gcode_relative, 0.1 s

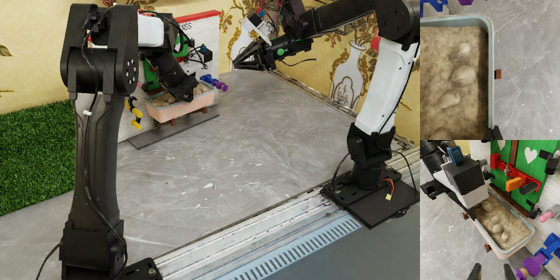R 369 -180 209, 38 86 -34, 91 -41 0, 19. L 388 -38 131, 22 -49 -84, -97 -18 -14, 2. Camera -355 291 545, 73 -39 -56, -47 -88 0

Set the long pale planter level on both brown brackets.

T1 G91 G1 X0.0 Y0.0 Z0.0 A0.0 B0.0 C0.0 S18.8
T2 G91 G1 X0.0 Y0.0 Z0.0 A0.0 B0.0 C0.0 S0.0
